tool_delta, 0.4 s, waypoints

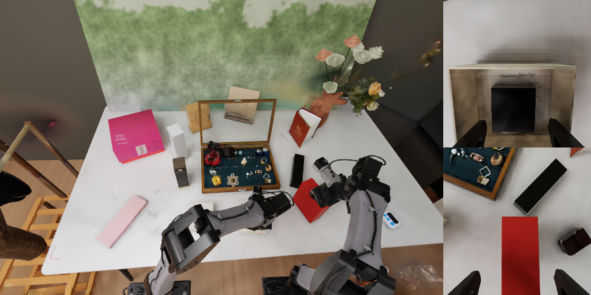R 375 687 366, -11 86 50, 89 -14 43, 77. L 148 830 309, 4 95 30, 100 -1 -8, 66. Camera 879, 2 78 63, 100 -2 0

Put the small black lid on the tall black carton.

R500500500500500500501 L501498526501500501493
